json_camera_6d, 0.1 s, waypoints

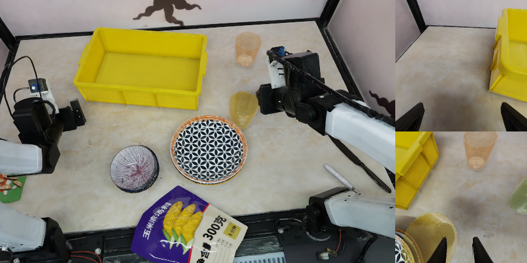R 177 -100 744, -25 -24 94, 96 -19 20, 31. L -388 -71 787, -22 -55 81, 97 -19 13, 93. Camera 715, 0 -51 -86
{"right": {"position": [0.177, -0.100, 0.744], "rotation": [-0.126, -0.953, -0.276, 0.961, -0.186, 0.204], "gripper": 0.031}, "left": {"position": [-0.388, -0.071, 0.787], "rotation": [-0.082, -0.812, -0.577, 0.973, -0.192, 0.132], "gripper": 0.093}}

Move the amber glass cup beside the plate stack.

{"right": {"position": [0.174, -0.097, 0.741], "rotation": [-0.139, -0.960, -0.244, 0.957, -0.194, 0.217], "gripper": 0.030}, "left": {"position": [-0.388, -0.071, 0.787], "rotation": [-0.082, -0.812, -0.578, 0.973, -0.192, 0.132], "gripper": 0.093}}
